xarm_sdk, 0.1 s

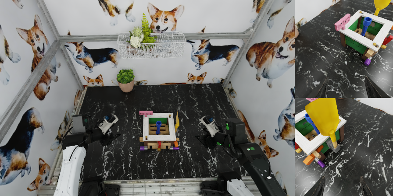R 219 -212 187, 61 48 -63, 61 -79 -1, 59. L 243 219 207, 51 -64 -58, -80 -60 -4, 60. Camera -130 61 891, 64 -1 -76, -3 -100 -1
right.set_servo_cartesian([218.6, -211.7, 187.4, -179.3, -51.1, 37.0])
right.set_gripper_position(535)
left.set_servo_cartesian([242.8, 218.7, 206.9, -176.0, -54.4, -56.6])
left.set_gripper_position(544)

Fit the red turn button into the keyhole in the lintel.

right.set_servo_cartesian([210.9, -205.0, 201.4, -179.8, -54.4, 50.4])
right.set_gripper_position(537)
left.set_servo_cartesian([233.9, 212.2, 205.9, -179.7, -54.8, -55.7])
left.set_gripper_position(542)
